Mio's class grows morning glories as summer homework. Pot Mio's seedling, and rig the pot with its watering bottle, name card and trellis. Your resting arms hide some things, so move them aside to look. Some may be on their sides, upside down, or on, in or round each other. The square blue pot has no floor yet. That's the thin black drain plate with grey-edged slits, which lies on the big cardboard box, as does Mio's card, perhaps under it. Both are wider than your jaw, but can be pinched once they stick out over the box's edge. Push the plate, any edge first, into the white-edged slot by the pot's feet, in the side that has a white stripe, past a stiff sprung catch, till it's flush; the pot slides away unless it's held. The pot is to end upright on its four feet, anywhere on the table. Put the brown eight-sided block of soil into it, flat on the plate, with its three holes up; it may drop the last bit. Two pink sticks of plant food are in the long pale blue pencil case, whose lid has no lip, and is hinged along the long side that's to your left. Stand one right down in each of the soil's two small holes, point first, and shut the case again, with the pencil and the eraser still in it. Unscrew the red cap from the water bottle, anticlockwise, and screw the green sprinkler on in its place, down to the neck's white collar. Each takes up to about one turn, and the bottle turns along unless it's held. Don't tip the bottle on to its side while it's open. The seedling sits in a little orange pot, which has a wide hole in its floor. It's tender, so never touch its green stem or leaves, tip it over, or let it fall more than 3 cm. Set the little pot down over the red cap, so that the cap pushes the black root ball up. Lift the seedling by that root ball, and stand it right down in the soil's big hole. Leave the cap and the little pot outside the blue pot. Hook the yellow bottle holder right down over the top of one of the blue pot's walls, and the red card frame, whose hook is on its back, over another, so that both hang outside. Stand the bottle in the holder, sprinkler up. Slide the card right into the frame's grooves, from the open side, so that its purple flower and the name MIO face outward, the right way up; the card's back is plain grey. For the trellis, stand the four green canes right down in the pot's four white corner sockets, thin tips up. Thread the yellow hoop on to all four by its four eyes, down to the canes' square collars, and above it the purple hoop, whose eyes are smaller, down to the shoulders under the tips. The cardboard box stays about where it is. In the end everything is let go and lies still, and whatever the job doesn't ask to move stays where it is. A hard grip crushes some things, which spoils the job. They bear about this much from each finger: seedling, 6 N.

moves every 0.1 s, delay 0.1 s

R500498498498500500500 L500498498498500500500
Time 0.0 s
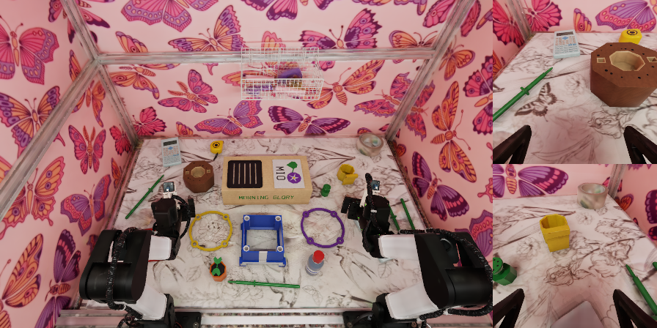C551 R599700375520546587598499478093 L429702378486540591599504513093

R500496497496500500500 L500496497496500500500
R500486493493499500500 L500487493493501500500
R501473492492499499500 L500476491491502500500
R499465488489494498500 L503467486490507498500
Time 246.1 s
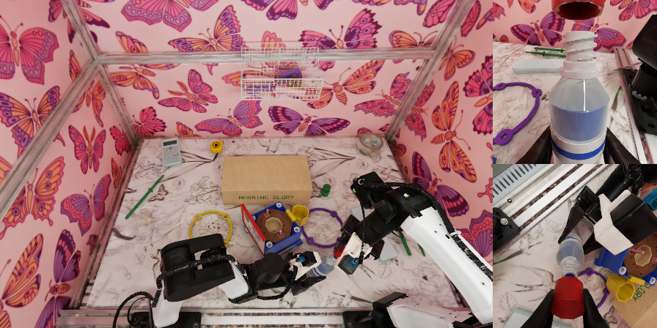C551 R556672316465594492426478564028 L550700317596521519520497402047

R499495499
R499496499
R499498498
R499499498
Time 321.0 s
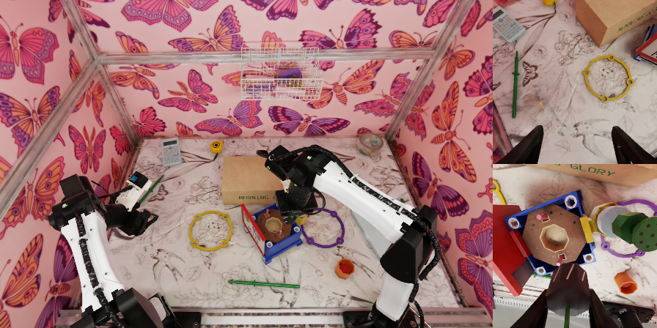C551 R530673346494600503599505515040 L423667346536577554585498447069

R475523510498473496500
R482516506499480497500
R491506502500487499500
R494500500501492500500
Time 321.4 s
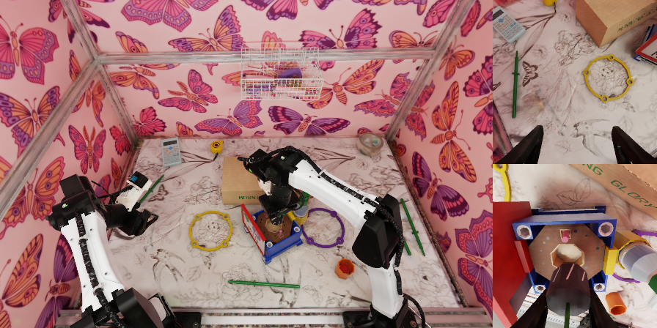C551 R521682352500600498590501544040 L423667346536577554585498447069

R496498499501495500500
R497498499501497500500
R497499499
R497500498
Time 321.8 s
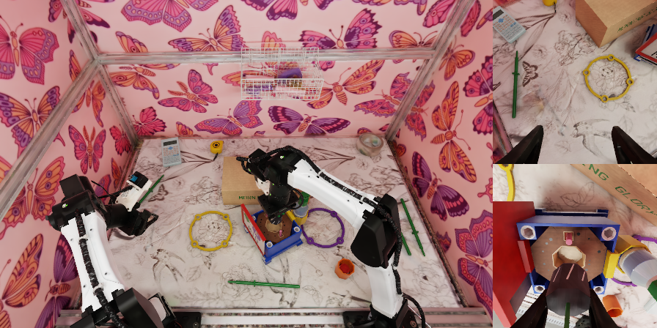C551 R520682352500600498588501548040 L423667346536577554585498447069

R498500499
hold
hold
hold
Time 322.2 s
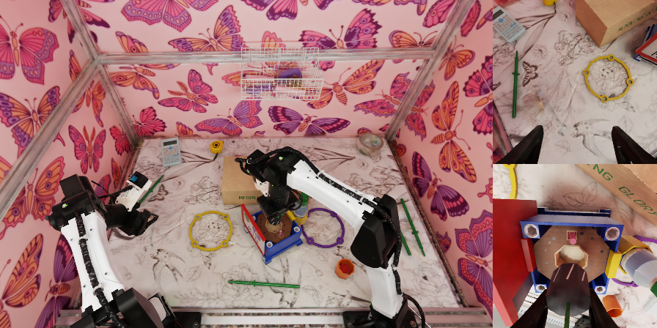C551 R519682351500600499587501549040 L423667346536577554585498447069

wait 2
R499503501501500501500
R497506502
R497513503502500502500
R497520502
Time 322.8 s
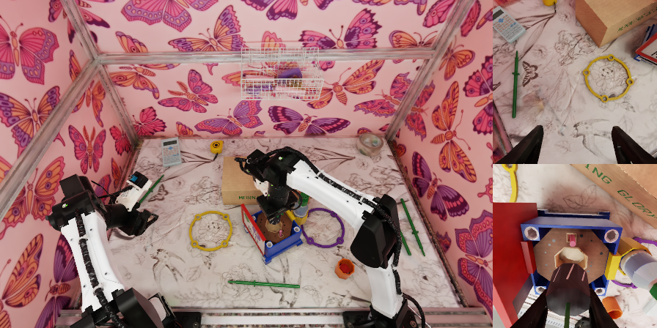C551 R519683352499600500587501549040 L423667346536577554585498447069

R499523501
R498518501502500502500
R498514501502500503500
R499510500
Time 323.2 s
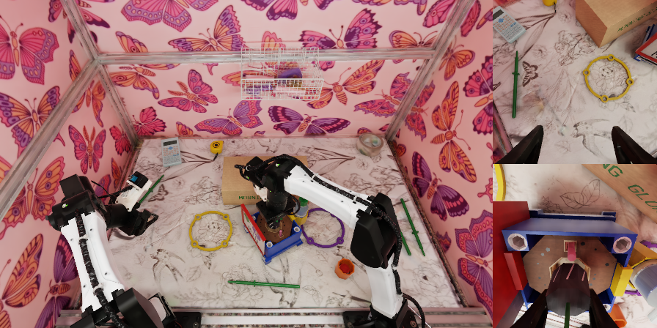C551 R519690352501600499587500549040 L423667346536577554585498447069

R499509501501501503500
R498509502501501503500
R500508501500501502500
R502510499
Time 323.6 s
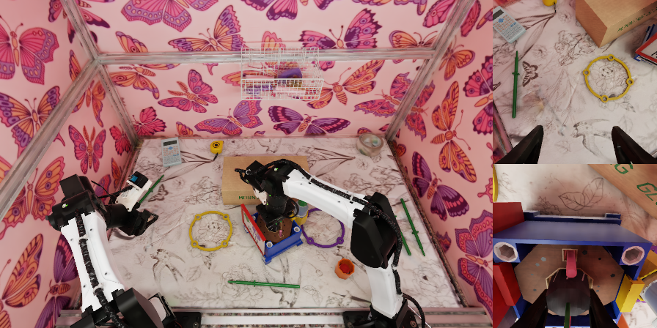C551 R519695352501600499587500549040 L423667346536577554585498447069

R502507499
R501505499
hold
hold
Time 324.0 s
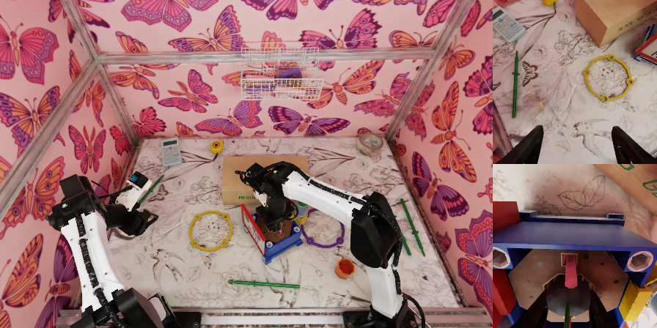C551 R519697352501600499587500549040 L423667346536577554585498447069

R501501498
R501501499
hold
hold
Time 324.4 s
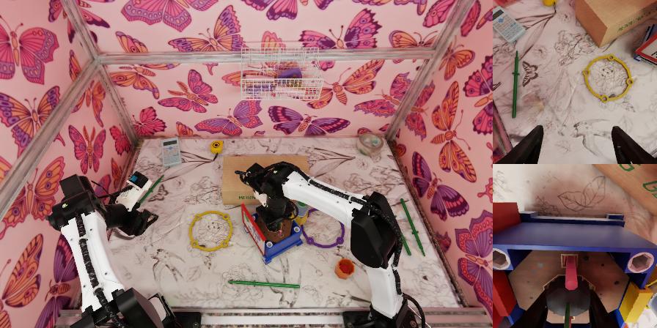C551 R519697352500600499587500549040 L423667346536577554585498447069

hold
hold
hold
hold
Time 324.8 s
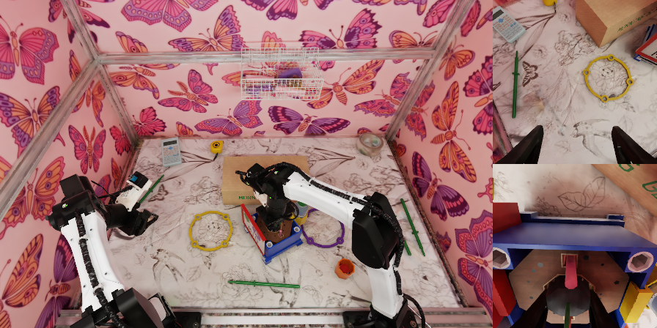C551 R519697352500600499587501549040 L423667346536577554585498447069

hold
R501500499499500500512 L497503505500500501462
R501500498499500500512 L494506511499500503462
R500500499499500500508 L486514525497499506479
L480521537495497509500
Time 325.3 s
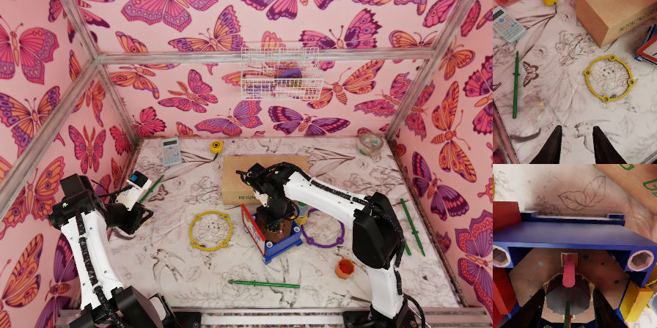C551 R519697352499600499587501549051 L423668347536577553584498447031

L472529551491495512500
L466531561490494514500
R502494498499500498500 L463534566488493514500
R504488496 L464537565487493514500
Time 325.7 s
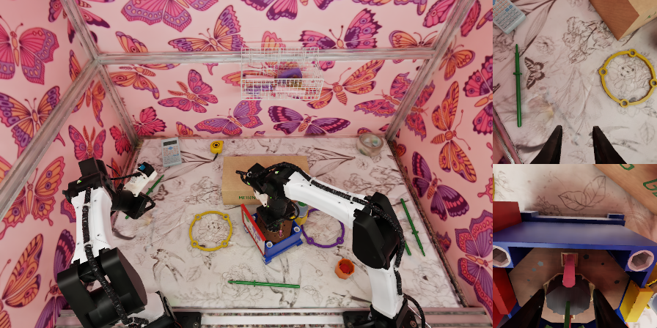C551 R519697352499600499587501549051 L419677359532584544584496447031

R506478495498500497500 L466538562485493514500
R504469496498500498500 L468538559484493513500
R503461497 L470536554484494512500
R504462496 L473536547483494511500
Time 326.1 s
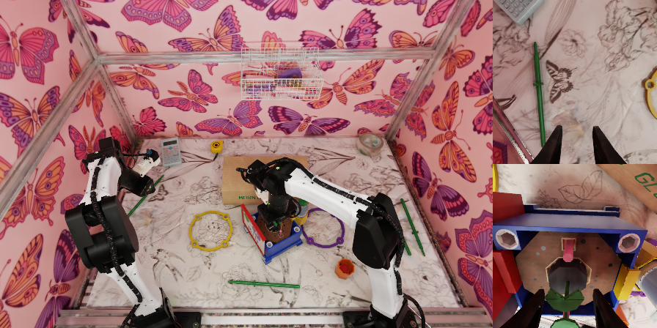C551 R520692350501600497587501549051 L410691381522592532587497450031

R508463497500500497500 L478531537483495510500
R511463499501501497500 L483527530484496508500
R517462508507502503500 L489519519488497506500
R523462517514504508500 L492513512492497505500
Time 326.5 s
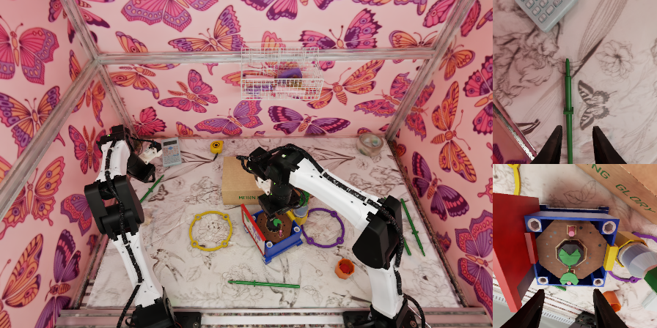C551 R520678351499600499587502549051 L402702401513597520589498454031

R540452521519506512500 L496506503495498503500
R549437522525506516500 L497502502497499503500
R556439522524506516500 L499501500498499503500
R560450521521506514500 L499503499497500502500
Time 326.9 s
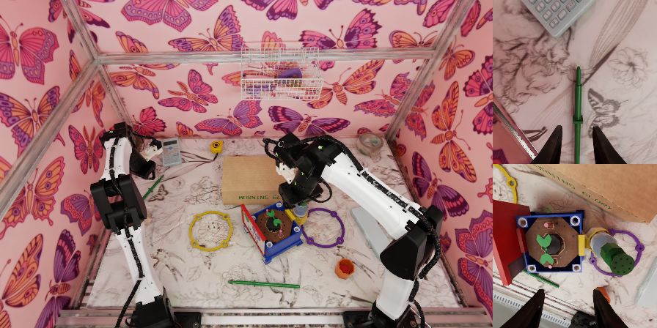C551 R535665353488599512591506542051 L401703404511598518589499455031

R562480522512505508500 L499504498497500502500
R562503522504505504500 L499504498497500502500
R562524523498504499500 L500505497497500502500
R563534523495503497500 L500505497497500502500
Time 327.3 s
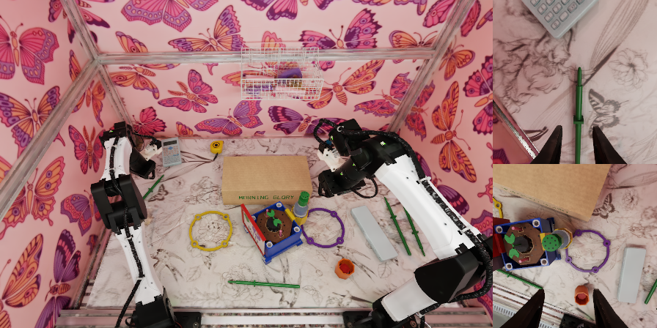C551 R559659358484596522595509531051 L401703404511598518590499455031

R563538522494502496500 L500504498498500502500
R564541523493502495500 L500503498
R566544524492502494500 L499502499
R568545524491502493500
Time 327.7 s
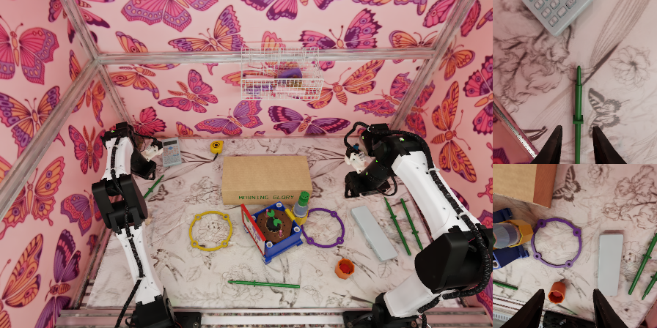C551 R580670361489599513597508522051 L401704404509598517589499455031

R570544522491503493500
R571544520490503492500
R572542520490503491500
R573539521490503491500
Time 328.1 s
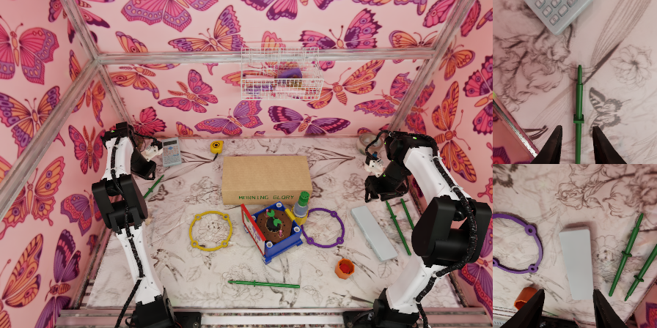C551 R605688366493600497599507511051 L401704403509598517589500455031

R565533519492502492500
R557528515492502493500
R540518511495500494500
R527511510497499496500
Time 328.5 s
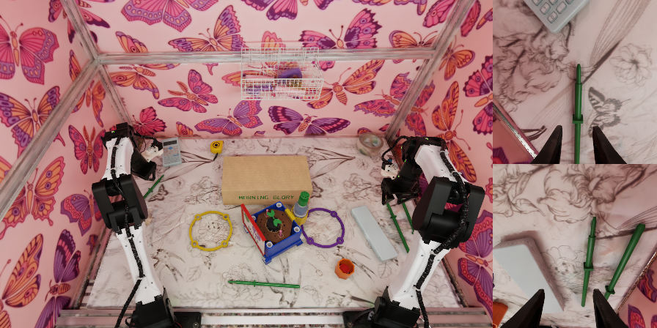C551 R625701371497599487600504504051 L401705403509598516589499455031

R515504505498499497500
R509500503498499497500
R506499500498499497500
R505499499498499498500
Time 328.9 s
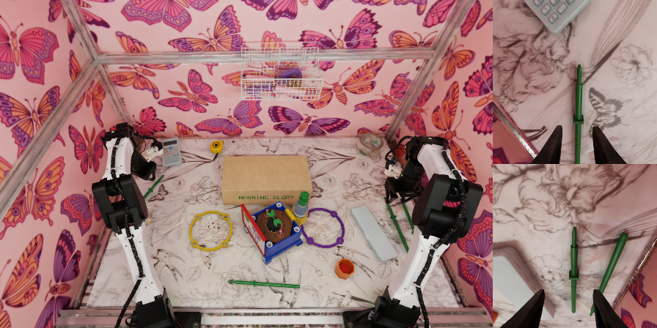C551 R628703373498599487600503504051 L401705403509598516589499455031

R505500499498499498500
R505500499498499498500
R504500499
R503500499
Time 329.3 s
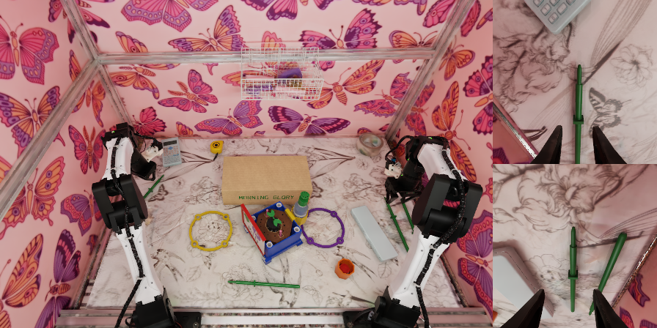C551 R629703373499599486600502505051 L401705403509598516589499455031

hold
hold
hold
hold
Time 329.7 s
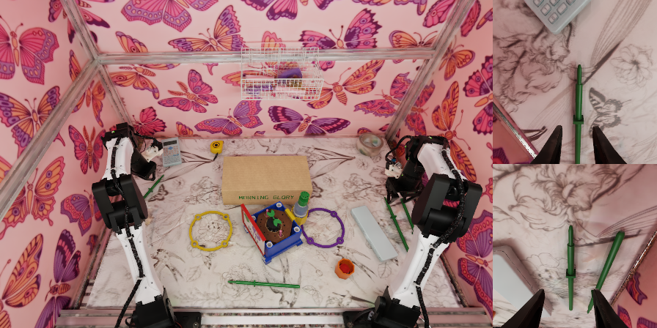C551 R630703373500599485600501505051 L401705403509598516589499455031

hold
R500505501501500500478
R501509503502500499478
R502519503503500499488
R502528503503500499500
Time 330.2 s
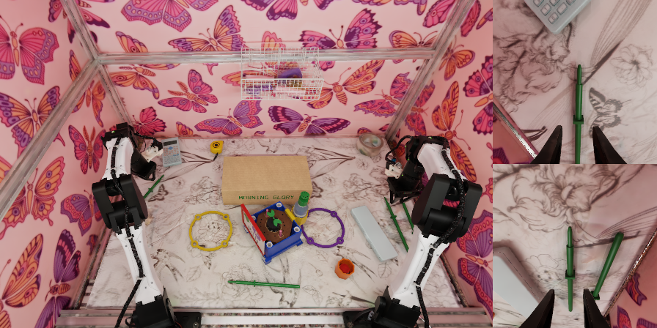C551 R630704373500599486600501505030 L401705403509598516589499455031

R502532501
R502531502503500499500
R501527500
R500522498501500500500
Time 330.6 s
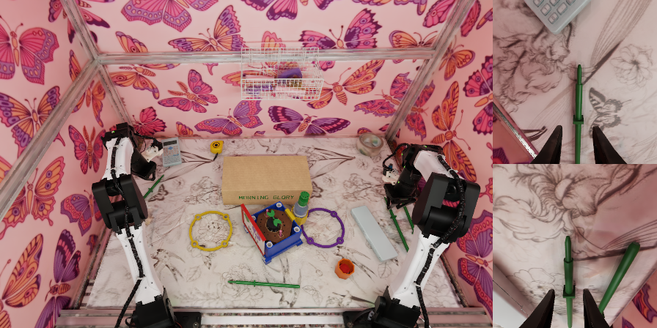C551 R630712372500599486600501505030 L401705403509598516589499455031

R500514498
R499508498499500500500
R499506498
R498505497
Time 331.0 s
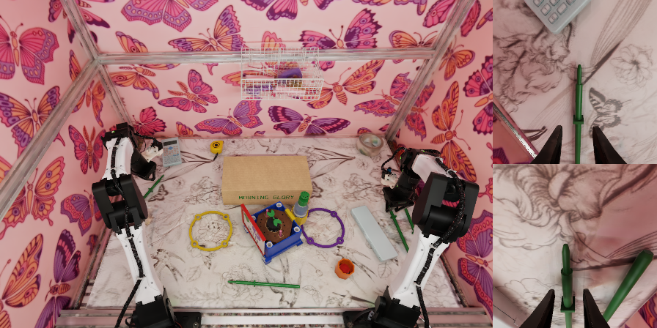C551 R630715372500599486600501505030 L401705403509598516589499455031

R498504498
R498503498
R498503498
R498503498
R498503498
R498502498
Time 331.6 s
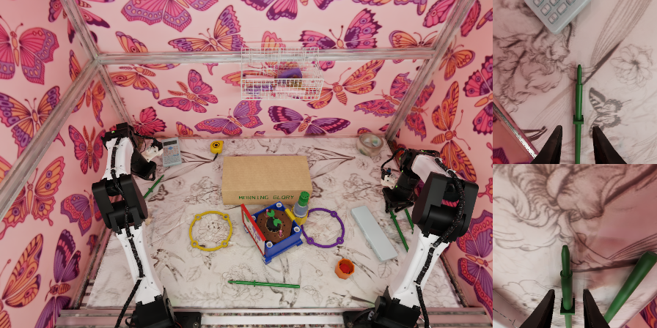C551 R630716371500599485600501505030 L401705403509598516589499455031

R499501499
hold
hold
hold
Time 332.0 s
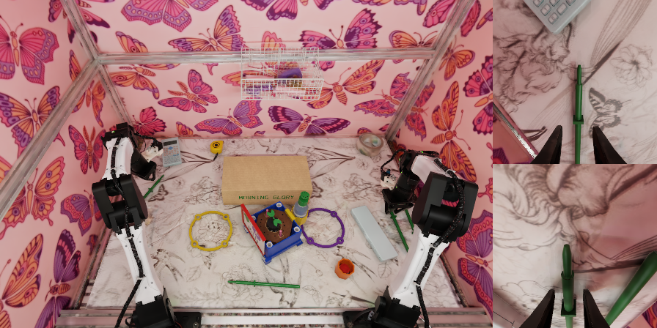C551 R630717371500599484600501505030 L401705403509598516589499455031

hold
R500499501501500500470
R500499501501500500470
R500499501501500500489
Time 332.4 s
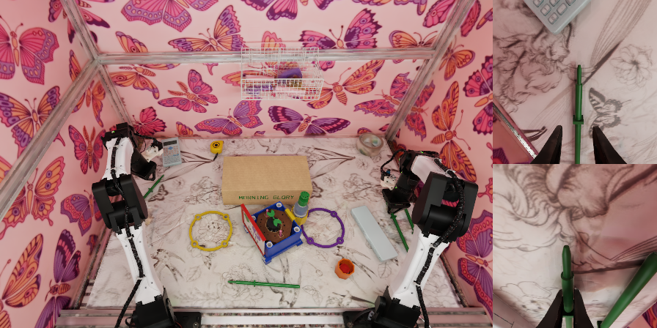C551 R630717371500599485600501505010 L401705403509598516589499455031

R500499501501500500491
R500499500501500500491
R500499500501500500491
R499493498500500500491
R498486496498500501491
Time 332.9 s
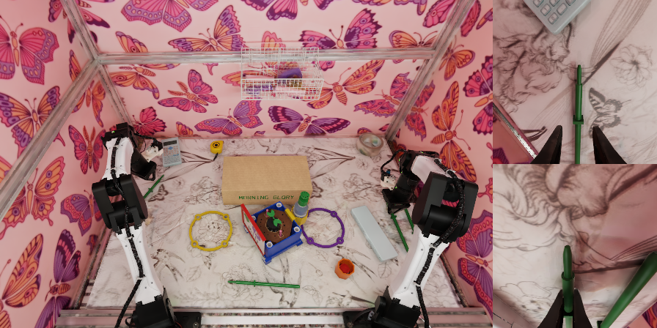C551 R630717371500599485600501505009 L401705403509598516589499455031

R494470499500499499491
R491454502502497497491
R489439511507496494491
R485430517512495491491
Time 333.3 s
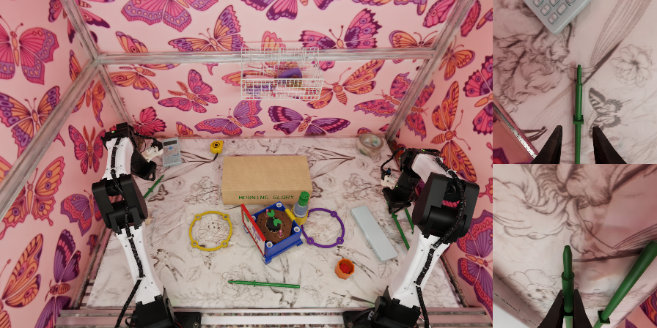C551 R628712370500599484600501506009 L401705403509598516589499455031

R482430515513496491491
R481433510512497491491
R481435506512497492491
R481435504513498492491
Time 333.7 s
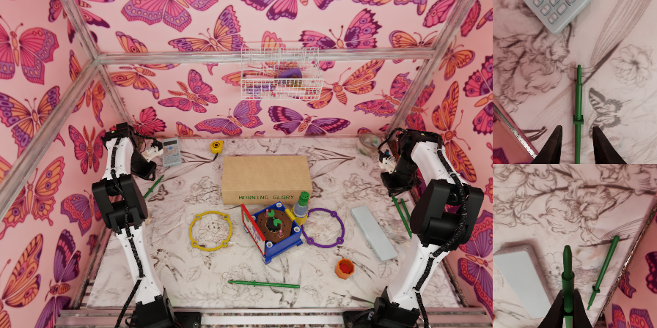C551 R622692376510600498599491512009 L401705403509598516589499455031

R480434500514498492491
R480433499514498492491
R480433495515498493491
R480434493516498493491
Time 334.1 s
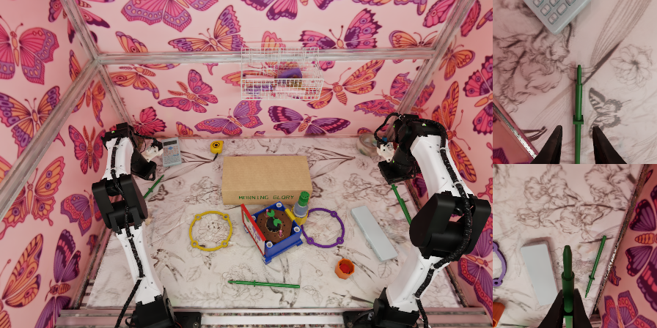C551 R615674377517598511597482516009 L401705403509598516589499455031

R478436493518498494491
R476436497521498494491
R468440511527498494491
R462444522532497495491
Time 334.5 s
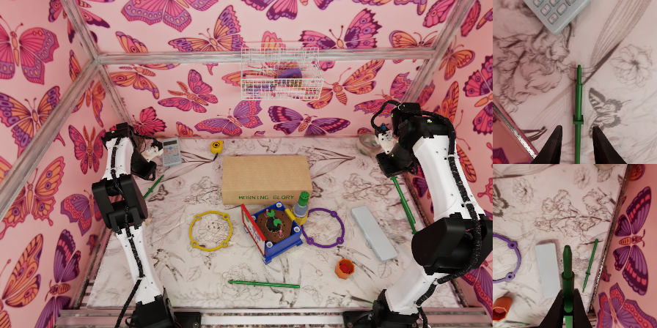C551 R606657374521594527595474518009 L401705403509598516589499455031

R456455534535497497491
R454466541535497499491
R452475543534498501491
R449477544534498503491
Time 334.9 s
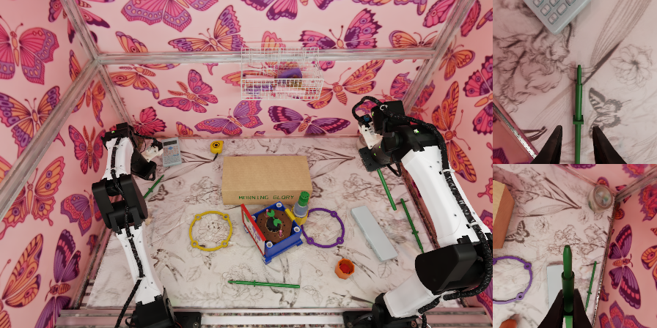C551 R590649379521583551592465519009 L401705403509598516589499455031

R447475538534498507491
R445470533535499509491
R444466525536499512491
R442464519536499515491
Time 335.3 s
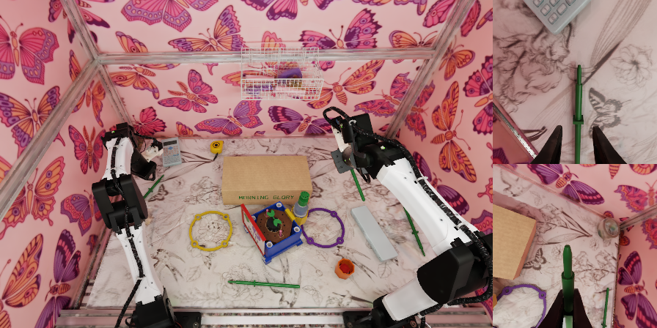C551 R572652386515572568591463519009 L401705403509598516589499455031

R443463511535498518491
R443461506534498520491
R444459499533498522491
R444458493533498525491
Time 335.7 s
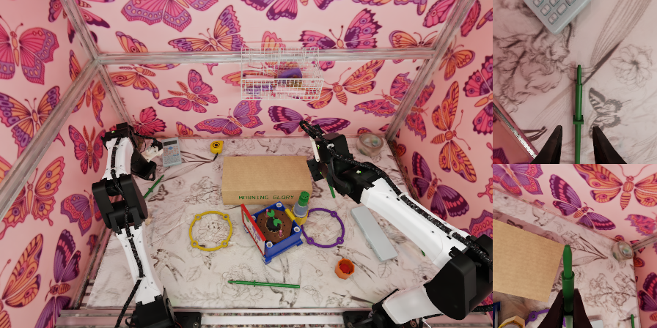C551 R553653385503556582593468519009 L401705403509598516589499455031

R448458486531498528491
R452457480530498530491
R458456475528498532491
R462456471526498533491
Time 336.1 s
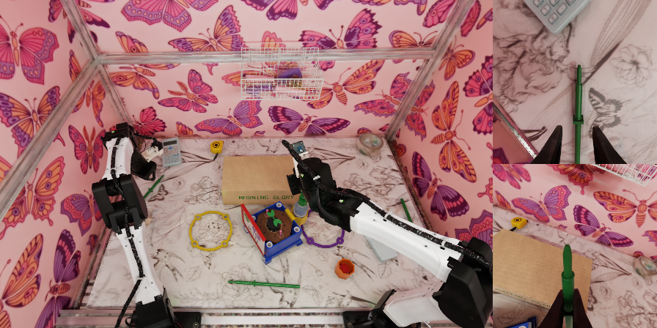C551 R536654377488539591595478522009 L401705403509598516589499455031

R471462474520498530491
R479468478515498525491
R490475490511500520491
R496482497509501515491
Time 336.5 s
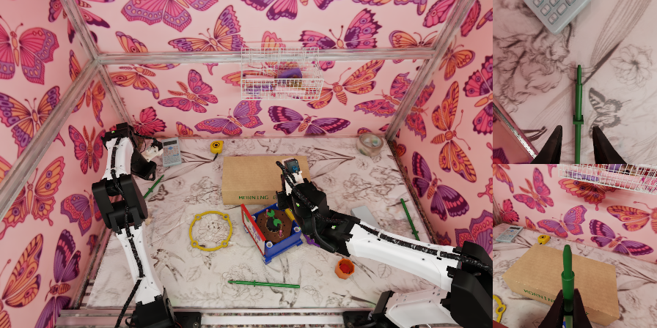C551 R526654367477525594596490526009 L401705403509598516589499455031

R497484500506501512491
R498486500504501509491
R497487500503501507491
R497487500503500507491
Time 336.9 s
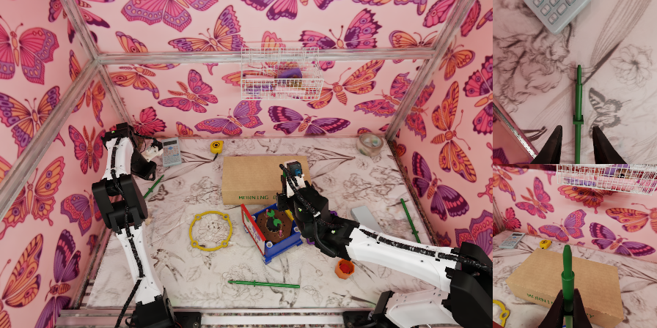C551 R526654367477522595597494525009 L401705403509598516589499455031

R497486500503500507491
R497487500504500507491
R497487500504500506491
R497486500503500506491
R497487500503500506491
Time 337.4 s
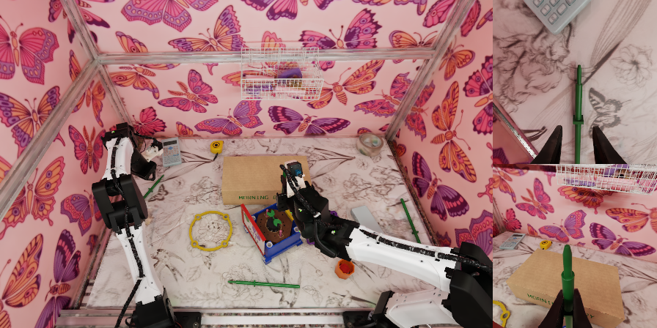C551 R526654367476521595597495525009 L401705403509598516589499455031

R498487501503500505491
R499488501503500504491
R499490501502501503491
R500492501
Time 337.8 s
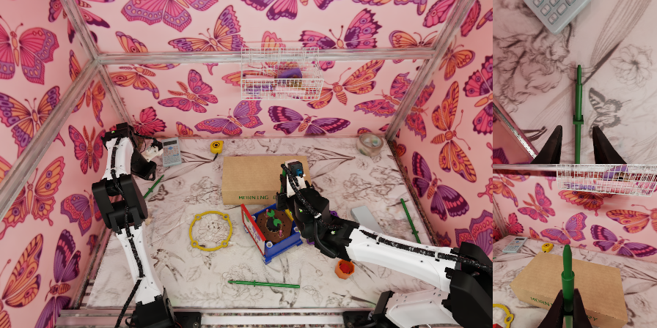C551 R526653367476519595597498525009 L401705403509598516589499455031

R500494501
R500494501
R500494501
R500495501
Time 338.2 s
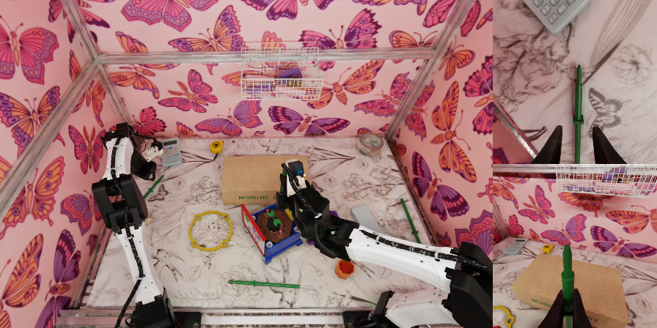C551 R525652367476518595597499525009 L401705403509598516589499455031

R500498500
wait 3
R500503501500499500491
R500505502501499501491
R500508502500499500491
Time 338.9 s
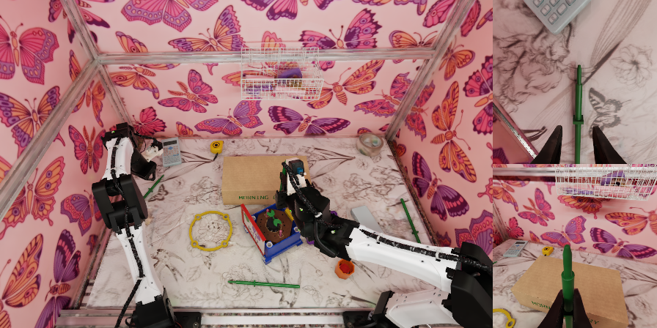C551 R525650367476517596597499524009 L401705403509598516589499455031

R501513502
R500516501
R500517500498499497491
R500517500498499497491
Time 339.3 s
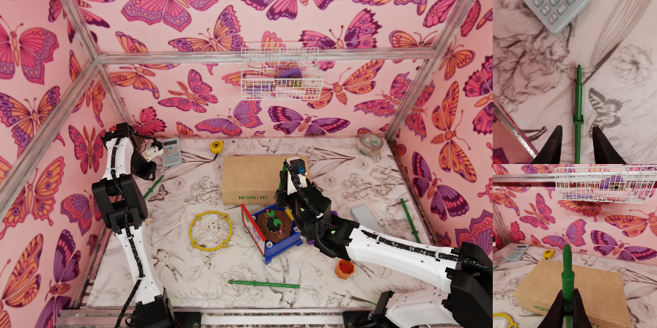C551 R525649367476515596597501524009 L401705403509598516589499455031

R500517500498499497491
R501517501498499497491
R501518501497499496491
R499515501498499496491
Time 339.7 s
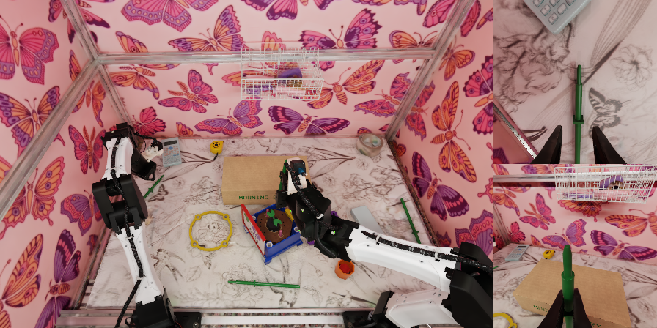C551 R525650367476515596597501524009 L401705403509598516589499455031

R499510501498499497491
R500506501
R501503500
R501502500
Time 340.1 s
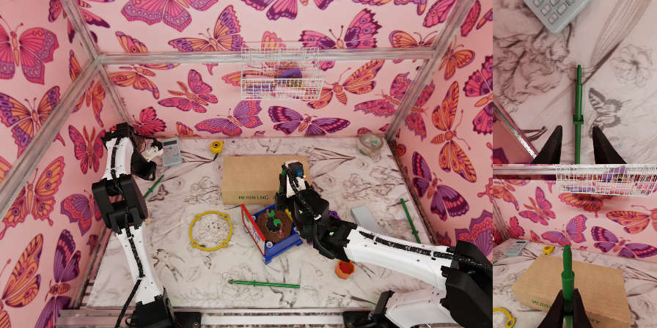C551 R525653367475517595597500525009 L401705403509598516589499455031

hold
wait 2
R501502500
R502502501500500500491
R502504501
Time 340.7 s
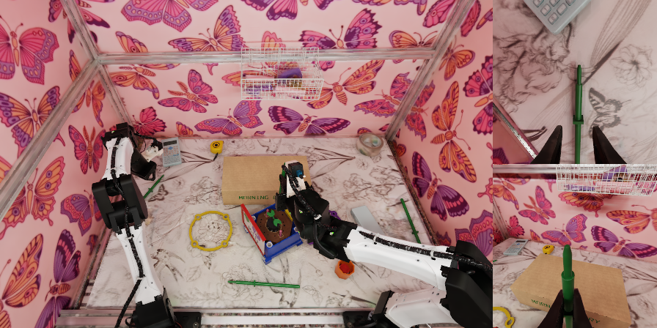C551 R525653367475517595597499525009 L401705403509598516589499455031

R501505500
R498506499502500503491
R496509499503500504491
R495514500504500504491
